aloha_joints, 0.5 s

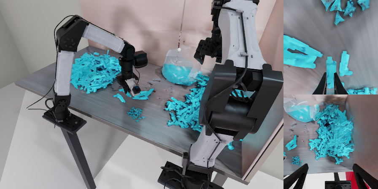R joints 15 77 98 -82 8 15, 280 -258 317, 50 -1 -87, -3 -100 -1, 95. L joints -31 110 76 -57 -3 88, 295 141 44, 1 6 -100, -87 50 2, 16. Camera -314 -297 602, 68 39 -62, 50 -87 0
[-0.547, 1.914, 1.320, -1.002, -0.056, 1.540, 0.17, 0.266, 1.338, 1.712, -1.436, 0.146, 0.256, 1.00]

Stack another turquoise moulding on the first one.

[-0.514, 1.805, 1.207, -0.988, -0.026, 1.563, 0.02, 0.266, 1.338, 1.712, -1.436, 0.146, 0.256, 1.00]
